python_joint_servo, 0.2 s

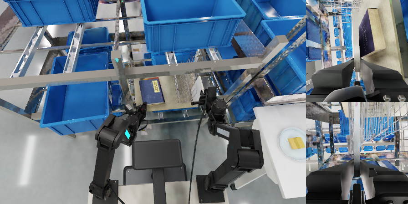R joints -7 106 38 47 -12 -1, 465 -279 141, 93 8 -35, -7 100 5, 9. L joints -24 138 44 78 -1 -87, 446 42 41, 88 -40 -25, -23 11 -97, 12. Camera 71 20 979, 38 -2 -92, -5 -100 0
right.servo_j([-0.119, 1.850, 0.669, 0.827, -0.205, -0.025])
right.gripper.move(0.009)
left.servo_j([-0.420, 2.414, 0.768, 1.369, -0.019, -1.518])
left.gripper.move(0.012)

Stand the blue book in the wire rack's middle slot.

right.servo_j([-0.131, 1.875, 0.673, 0.848, -0.234, -0.007])
right.gripper.move(0.021)
left.servo_j([-0.429, 2.363, 0.744, 1.337, -0.025, -1.525])
left.gripper.move(0.000)
